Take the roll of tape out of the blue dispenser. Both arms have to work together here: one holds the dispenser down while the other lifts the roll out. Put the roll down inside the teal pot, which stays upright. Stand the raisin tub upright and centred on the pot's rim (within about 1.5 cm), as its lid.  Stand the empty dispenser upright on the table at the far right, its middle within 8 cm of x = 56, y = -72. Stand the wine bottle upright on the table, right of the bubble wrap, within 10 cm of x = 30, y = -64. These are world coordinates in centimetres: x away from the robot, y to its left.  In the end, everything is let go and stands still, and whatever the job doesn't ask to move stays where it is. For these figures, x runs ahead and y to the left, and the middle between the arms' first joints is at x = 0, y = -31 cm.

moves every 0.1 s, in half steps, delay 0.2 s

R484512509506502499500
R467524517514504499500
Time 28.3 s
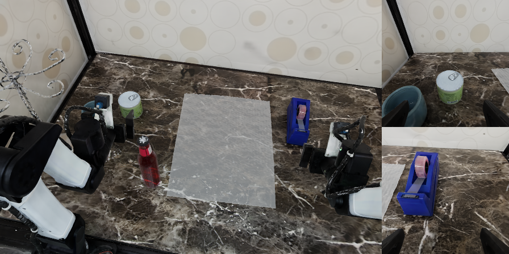C553 R596673361516548586599498483095 L447659385510517598599507489095

R471520516512504500500
R471506520520506500500
R482482530528510498500
R478486531528510498500
R480488522522510500500
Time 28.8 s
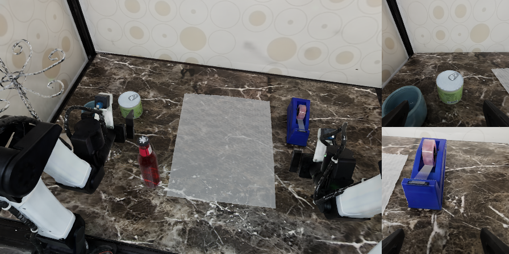C553 R591680362516548586599497484095 L447659385510517598599507489095

R490480520525510501500
R494478520523510502500
R491484518521508502500
R489486516518508500500
R487486519518506500500
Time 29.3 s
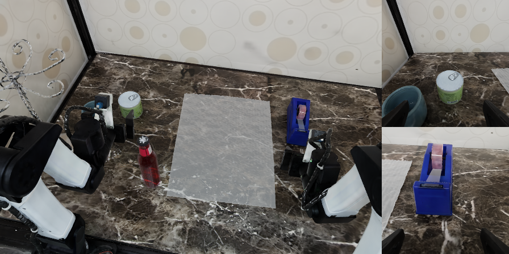C553 R587682365519541589598496481095 L447659385510517598599507489095

R489486518516506501500
R494482520517506503500
R496476519515506503500
R498476519515504503500
R499478515513504502500
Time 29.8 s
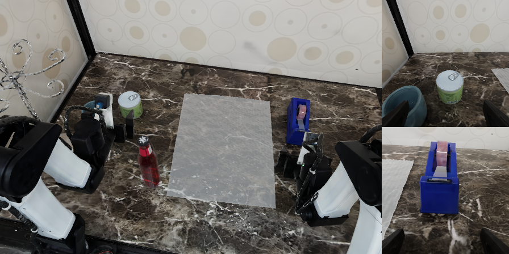C553 R585685366521538590598496479095 L447659385510517598599507489095

R499480515511504502500
R498482513509504502500
R496484513509502502500
R498486511509502502500
R499490506
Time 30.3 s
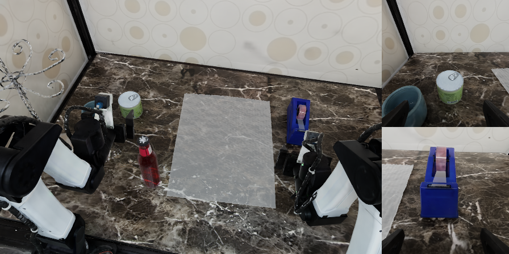C553 R585683367522535591597497478095 L447659385510517598599507489095

R500496502
hold
hold
hold
hold
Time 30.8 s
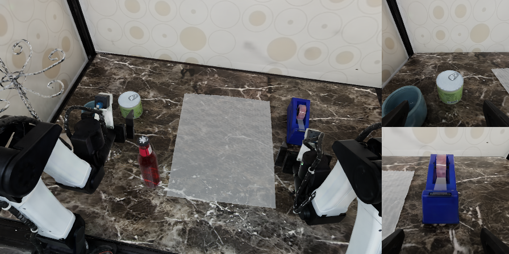C553 R585681368522532592597499477095 L447659385510517598599507489095

R503504526
R506506552502500498500
R513508575504500497500
R517516576502498498500
R522520569
R521520565495496497500
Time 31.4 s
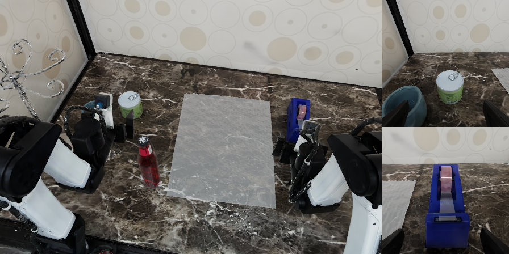C553 R585680378523527594597501476095 L447659385510517598599507489095

R512518540493496495500
R503520516491494496500
R501524496489496496500
R501522494491496496500
R503520493491496496460
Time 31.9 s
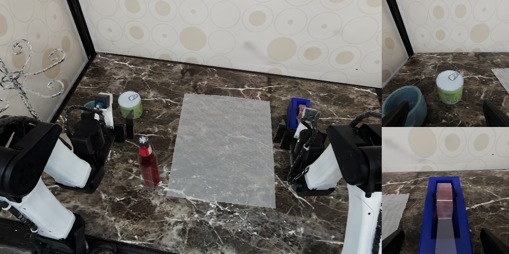C553 R587680388523524594597501476095 L447659385510517598599507489095

R503520493491496498460
R503516495491498498460
R499514494494498499460
R499514494494498499460
R499514494494498499460
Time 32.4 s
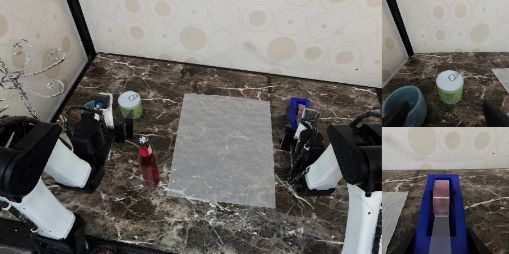C553 R588681388523525594597500476059 L447659385510517598599507489095

R498486500502498498490
R499460506509498496490
R498432511517498494490
R497404517525498493490
R497376517527500494490
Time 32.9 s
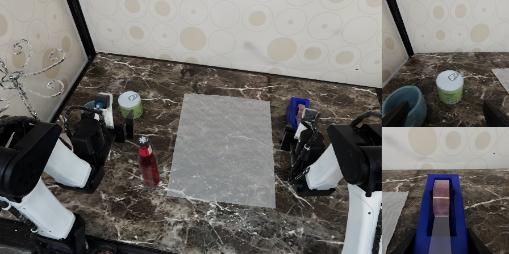C553 R588681388523525594597500477059 L447659385510517598599507489095

R497350517530500496490
R500354518534502497490
R500332520541502500490
R501336524547504501490
R501338524549504502490
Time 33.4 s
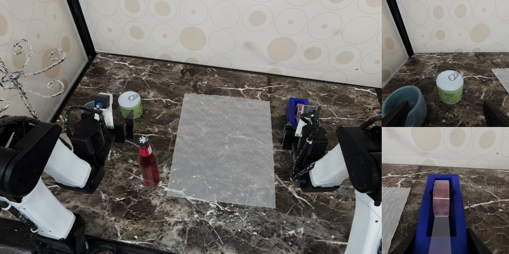C553 R587679387521532593598494480059 L447659385510517598599507489095

R504342528554504503490
R504344530556506503490
R504344528556504503490
R502342528556504503490
R506346529554506503490
R504356528552504504490
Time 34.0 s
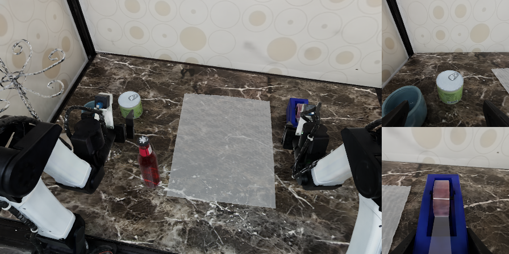C553 R587678387521534592598493480059 L447659385510517598599507489095

R505352524547506503490
R485366507539504502490
R464376493533502503490
R438408478525502503490
R423450464517500503490
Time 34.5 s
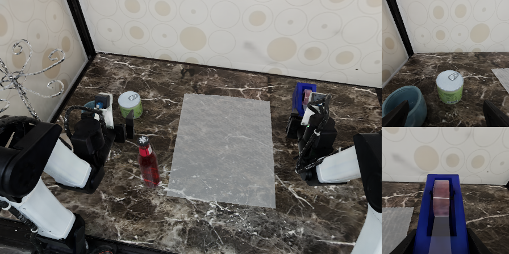C553 R588664388523524595597495478059 L447659385510517598599507489095

R421488453507500503490
R430508449
R439502451505506503490
R441486453511508504490
R440476453515508505490
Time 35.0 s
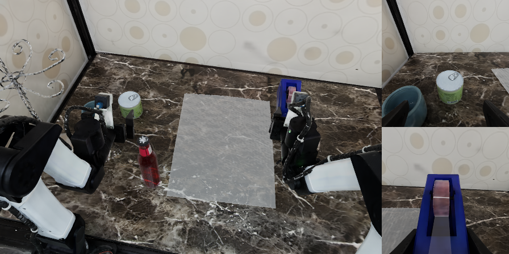C553 R571656381520519596598495481059 L447659385510517598599507489095

R440474453516508507490
R441476453516510507490
R443480452514510509490
R445482450514512507490 L515478503490502500460
R445486450512512508490 L528456507482504500460
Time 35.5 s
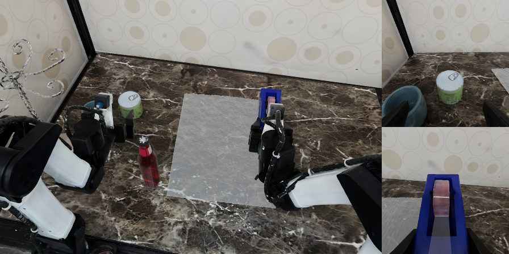C553 R555656372519519596598493482059 L447659385510517598599507489095

R447488449510512508490 L543448512470506502461
R447492449507512507490 L546468513456504503482
R447494451507512507490 L546524503436504509491
R446492454507512507490 L544554493425502513500
R442494457507512507490 L548550484427502513500
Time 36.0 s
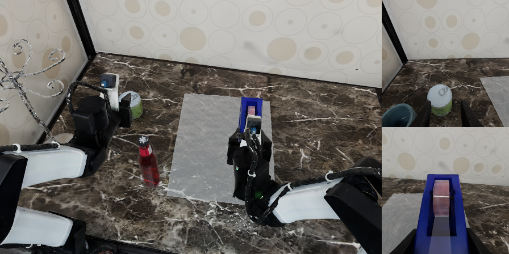C553 R540655362518516597598494483059 L455646388515524596598506483039

R441500459507514507490 L553534481431500512500
R447526460505514503490 L560528474433498513500
R454556462500514500490 L563526467435496513500
R477584476497514496490 L561526459442494514500
R497596486497514495490 L558524454447492513500
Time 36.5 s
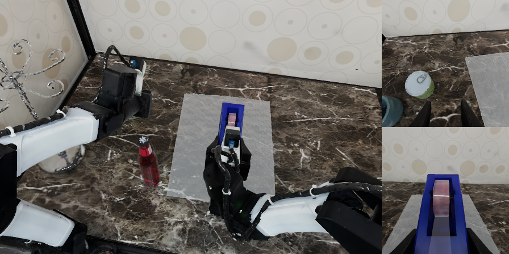C553 R525652353517512598599499483059 L470648389518558579597505475039

R511592496499512496490 L555524450454490513500
R514582497502512502490 L556518452460490512500
R519582494497512505490 L556514454465488511500
R525590491489510506490 L556512456467486511500
R528596488483510507490 L556512456469486510500
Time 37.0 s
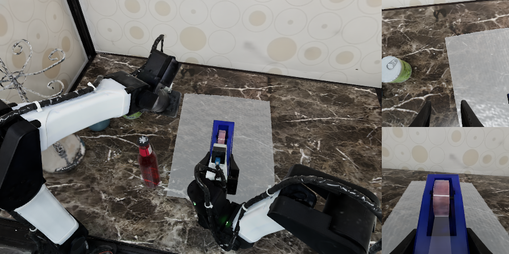C553 R522667351519515597598495482059 L487650382515579560596503472039

R530608486476508503490 L554512456471486510500
R524594485479506498490 L552516455471486510500
R522574489484506493490 L552518455471488510500
R521550492492506491490 L554522454471488510500
R521538494496508493490 L556528452469490510500
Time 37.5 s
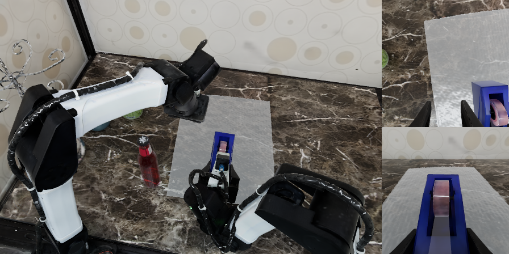C553 R523678349518525595598501481059 L504651375511588546596502473039

R522534496496508491490 L557530450469490510500
R522534496496508491490 L555530450467492509500
R522528496498508490490 L531522459475492507500
R521526494496506491490 L521520463477492507500
R521524494496504489490 L517520464477494509500
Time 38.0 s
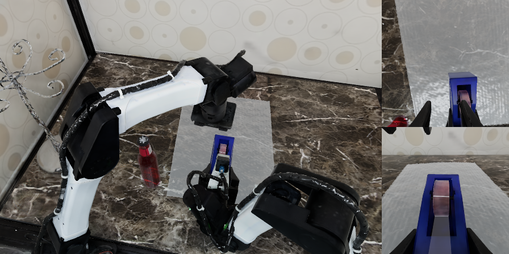C553 R523680349518526595598502481059 L518655369508594534597501474039

R519522492494504489490 L526518468479494506500
R519522492494502489490 L519520472481496508500
R517522493494502489490 L508524470483496507500
R517522493493502487490 L502522477487496507500
R515522493494502489490 L500520482489496506500
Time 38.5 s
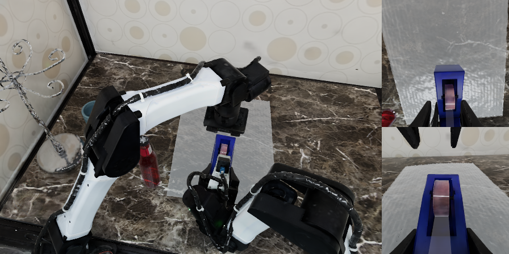C553 R523680349520525595598503479059 L526659365506597524597500475039

R515520493492500489490 L503520485491496506500
R513520493492500489490 L505520487491496506500
R513518493492500489490 L504520487491496506500
R511518494494500491490 L504518487491498506500
R511518494494500491490 L498514488493498506500
